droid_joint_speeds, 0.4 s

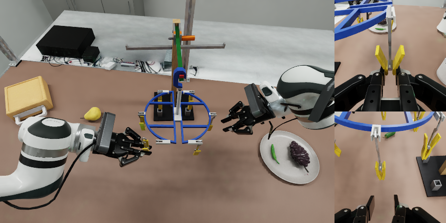R joints 6 17 13 -115 54 127 -115, 540 -188 218, -10 70 -71, 99 14 0, 37. L joints -38 -4 0 -145 -111 138 138, 378 89 255, 13 -90 -42, -99 -15 0, 18. Camera 147 -15 839, 56 9 -82, 15 -99 0

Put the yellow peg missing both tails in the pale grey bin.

[0.09, 0.03, 0.02, 0.00, 0.03, 0.07, 0.03, 0.58, -0.02, -0.05, -0.01, -0.11, 0.32, -0.25, -0.03, 1.00]
